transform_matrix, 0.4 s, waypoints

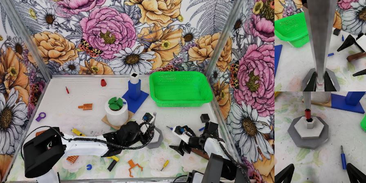R 228 -255 62, 47 68 -57, 87 -48 14, 92. L 252 -131 146, 59 -72 -36, -77 -63 0, 13. Camera -145 -50 876, 65 -1 -76, -2 -100 0
right matrix: 0.179 0.866 0.468 0.228 0.559 -0.480 0.676 -0.255 0.810 0.141 -0.570 0.062; gripper: 0.092
left matrix: 0.230 -0.774 0.590 0.252 -0.279 -0.633 -0.722 -0.131 0.932 0.002 -0.361 0.146; gripper: 0.013

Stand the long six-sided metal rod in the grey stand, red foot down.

right matrix: 0.179 0.866 0.467 0.228 0.558 -0.481 0.676 -0.255 0.810 0.140 -0.570 0.062
left matrix: 0.237 -0.774 0.588 0.253 -0.285 -0.634 -0.719 -0.131 0.929 0.003 -0.371 0.143; gripper: 0.000
